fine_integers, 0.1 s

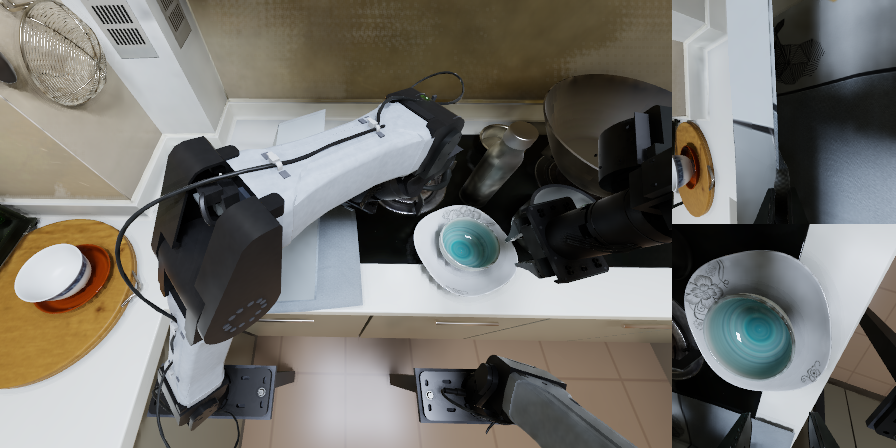R 203 -270 163, 19 6 -98, -95 -25 -20, 36. L 326 35 154, 39 59 -71, -1 -76 -64, 9. Camera 39 10 554, 48 2 -88, 1 -100 -1
20331,-26995,16269,-23570,18126,-1772,3632,32636,3529,15420,-24021,1896,-4834,866

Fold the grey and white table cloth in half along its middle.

20336,-27001,16262,-23582,18104,-1773,3632,32971,1212,11025,-23625,1716,-4807,0
